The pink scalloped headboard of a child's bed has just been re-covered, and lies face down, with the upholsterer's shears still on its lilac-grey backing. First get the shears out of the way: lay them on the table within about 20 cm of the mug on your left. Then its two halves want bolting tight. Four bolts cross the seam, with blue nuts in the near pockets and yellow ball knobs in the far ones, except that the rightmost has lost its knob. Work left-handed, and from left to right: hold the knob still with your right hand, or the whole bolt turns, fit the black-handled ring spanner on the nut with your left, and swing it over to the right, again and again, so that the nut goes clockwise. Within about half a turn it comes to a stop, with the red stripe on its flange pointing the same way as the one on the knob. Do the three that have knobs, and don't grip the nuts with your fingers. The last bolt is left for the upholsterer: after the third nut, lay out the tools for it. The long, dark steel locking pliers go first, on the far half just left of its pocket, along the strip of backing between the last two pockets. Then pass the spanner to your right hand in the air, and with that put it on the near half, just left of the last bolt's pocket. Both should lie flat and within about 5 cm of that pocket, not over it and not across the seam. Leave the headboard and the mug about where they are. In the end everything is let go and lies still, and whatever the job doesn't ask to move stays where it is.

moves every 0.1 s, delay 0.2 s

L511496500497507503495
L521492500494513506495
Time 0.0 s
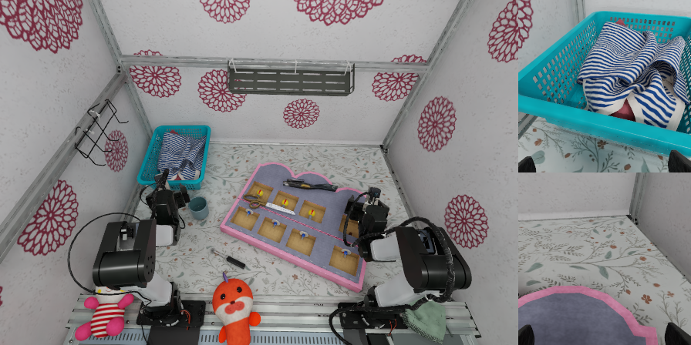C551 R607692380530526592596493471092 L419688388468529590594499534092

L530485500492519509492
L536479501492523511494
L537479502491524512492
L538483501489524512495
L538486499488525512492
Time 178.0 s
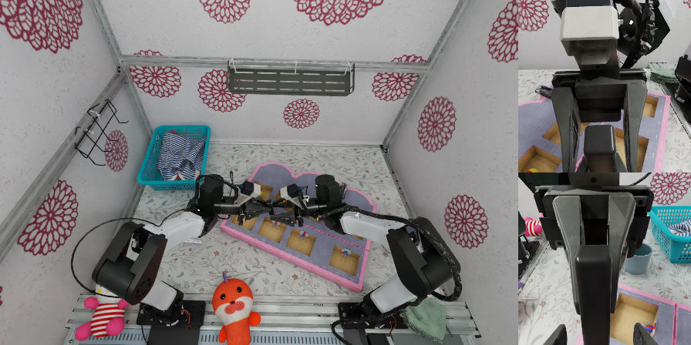C551 R514671352402520499499501600047 L515664352599513503503499400015

hold
hold
hold
R500500500500500500460
R500501500500500500460
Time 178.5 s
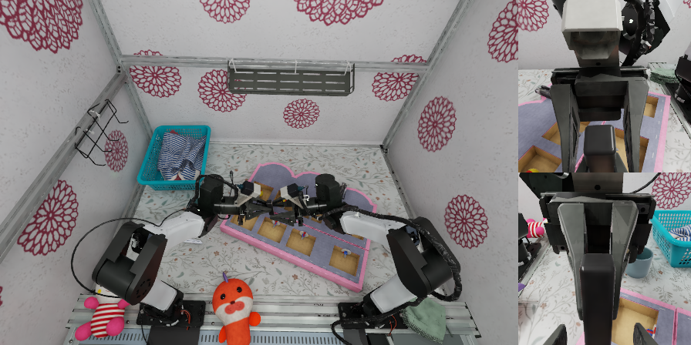C551 R513670351402519498498500600047 L515664352599513503503499400015

R500501500499500500473
R500501501500501500486
R500500501500501500486
R500501501500501500486
hold
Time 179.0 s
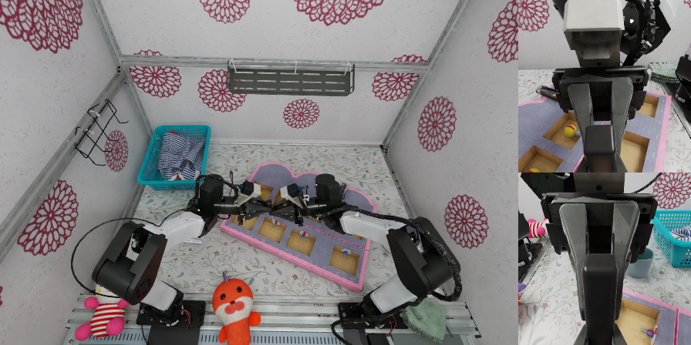C551 R513670351402519498498500600015 L515664352599513503503500400015

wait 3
L500500500500500500530
L500500500500500500530
L500500500500500500523
R501502499
R501503498
R501503498
R501503498 L500502498500501501500
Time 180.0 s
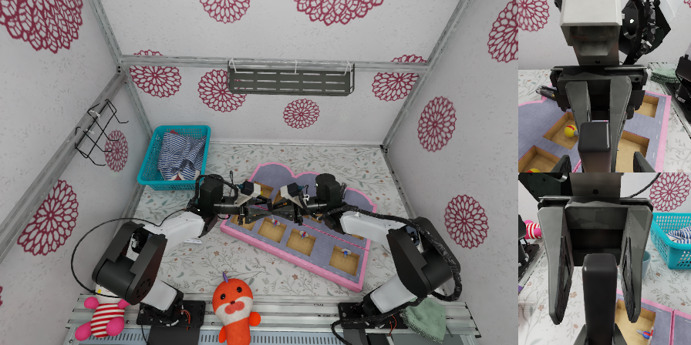C551 R513669352402519499499499600015 L515664352599513503503499400044

R501503498 L499503496499502501500
R502506497497500498490 L489502494498503501500
R502508497495500497490 L480500492498504501500
R516508498490505494490 L468497491498504501500
R530506499486509491490 L461492489500504500500
R538501500485515490490 L460488488502503499500
R541494502487519490490 L460487489503503499500
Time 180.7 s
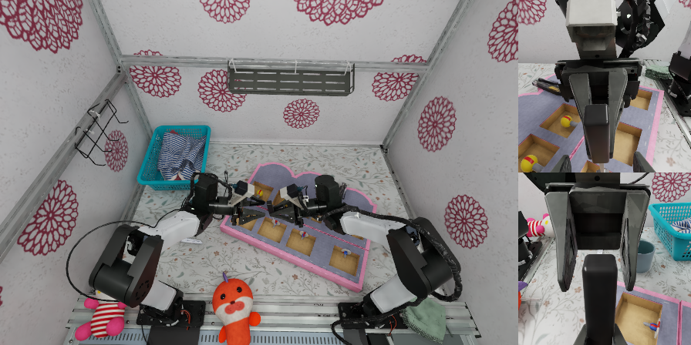C551 R516673350403524499501509600015 L507664352599514501502496400044

R534498499486520489490 L466488491501502499500
R528505498484521488490 L471487495500501499500
R523511497482521488490 L483487497501501499500
R522513496481522488490 L492488499502501499500
R522513495481522488490 L498490497502502499500
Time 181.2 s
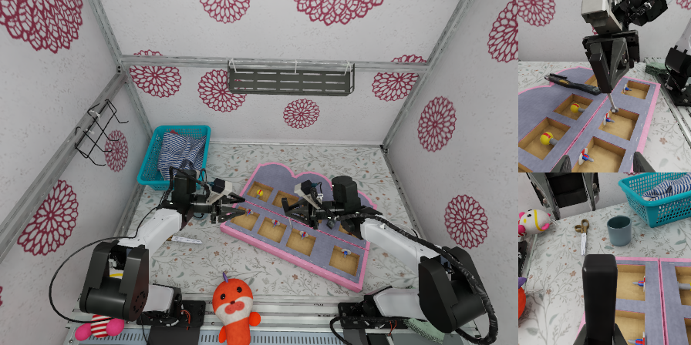C551 R528670350408536518526521594016 L493661352599514504504497400044

R521511494482522488490 L499490498503502499500
R520511493482522488490 L499489498503502498500
R519510493482521488490 L499490498502502498500
R520508494483522488490 L499490498502501498500
R520504495485522488490 L499490499
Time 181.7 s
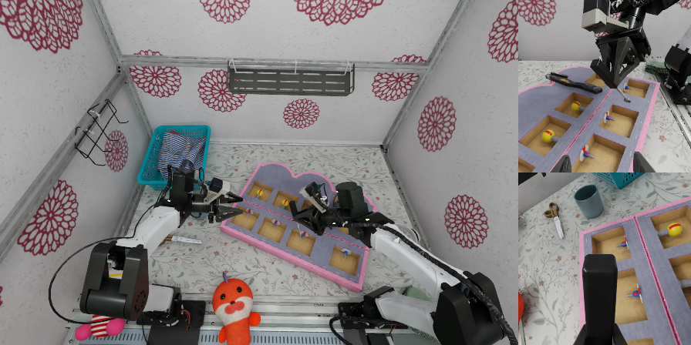C551 R535675347421554530553535577015 L493661352599514503504498400044

R519498496487522489490 L499491499
R519495497487522490490 L499492500
R519495497487522490490 L500495501
R519496496487521490490 L500497501
R519496495487521490490
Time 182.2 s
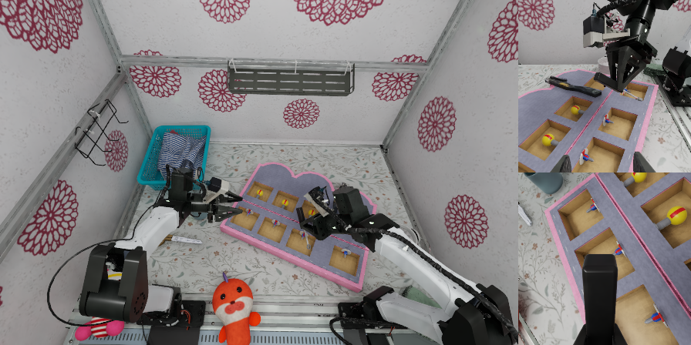C551 R541679344439571534575540553015 L492659351599513503503499400044

R519496494487521490490
R518496494487521490490
R518498494487521489490
R519499494486521489490
R519499493486521489490
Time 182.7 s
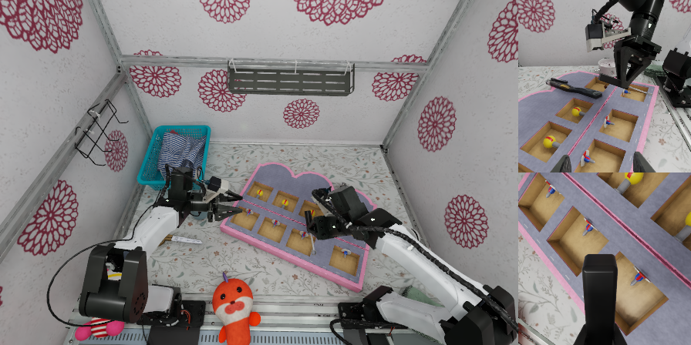C551 R547680340456584532589536526015 L493659351599512503503499400044

R520499492486522489490
R520499491486522488490
R519501492486522489490
R518501493487521489490
R517506494487520490490
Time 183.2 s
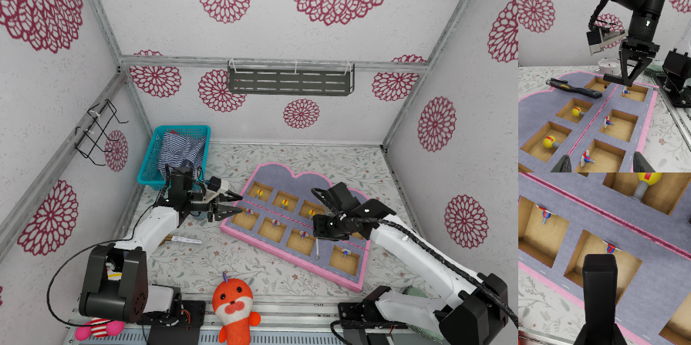C551 R552681338473593524596528500015 L493659351599512503503499400044

R517508494488518490490
R517513495488517491490
R516513496490515491490
R515512497492513492490
R512507498495509494490
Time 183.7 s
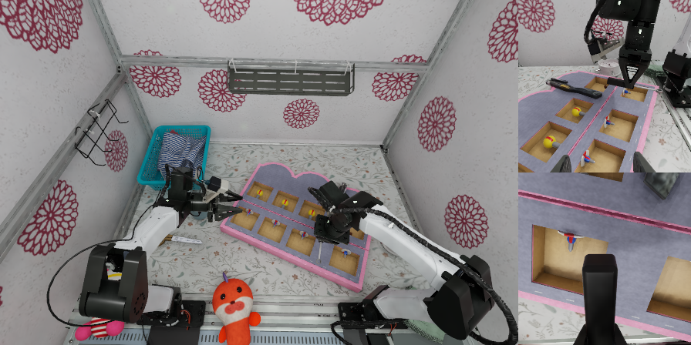C551 R556687335489599510595513473016 L493659351599512503503499400044

R513506497495508495490
R513507497495507495490
R513509496494506494490
R513510495494506494490
R513510494494505494490
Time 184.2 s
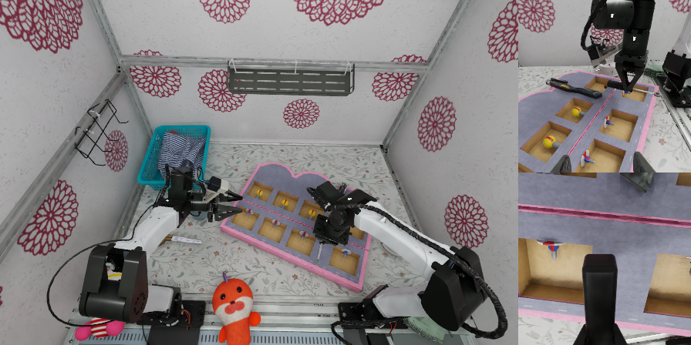C551 R558690335492599506593510465016 L493659351599512503503499400044

R514509494494505494490
R513508495495505494490
R512505495496504495490
R510503495497503495490
R510502496497502496490
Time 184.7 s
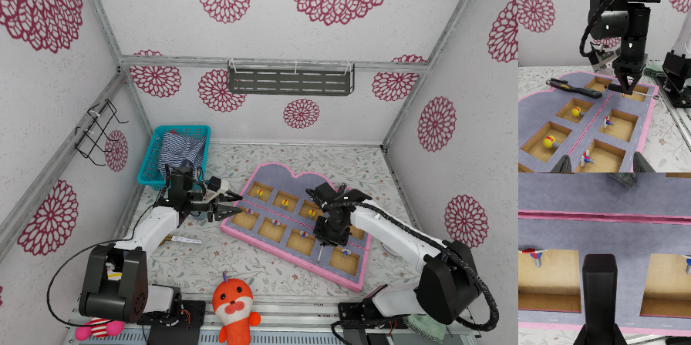C551 R559693335495600502591505460016 L493659351599512503503500400044

R509501496497501496490
R509501496497501496490
R508501496498501497490
R506500497
R503500498
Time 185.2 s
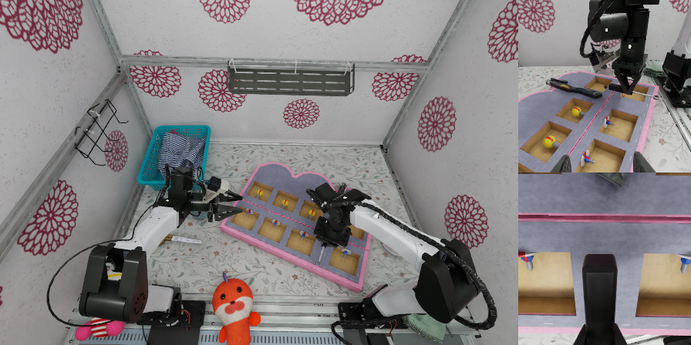C551 R561694334498600500591502458016 L493659351599512503503500400044

R502500498
hold
hold
hold
hold
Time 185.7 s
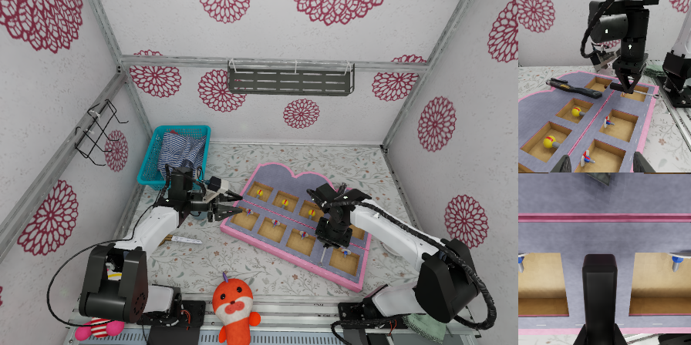C551 R562694333499600499590501457016 L493659351599512503503500400044

hold
R499508503
R498516504502499500490
R498516506
R497516507
R496514508
R497515506
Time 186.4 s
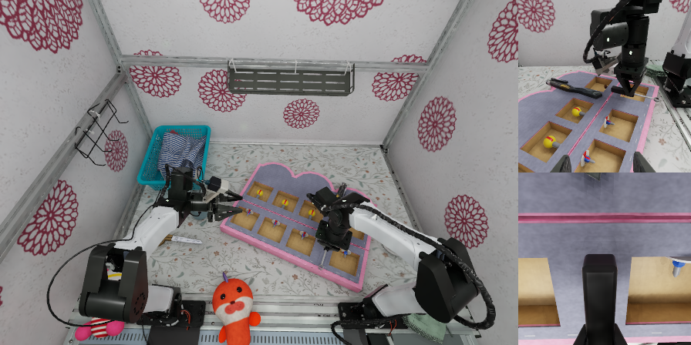C551 R563698333500600499590500457016 L493659351599513503503500400044

R497514505500499500490
R497511505
R497510505
R497511503
R498511502
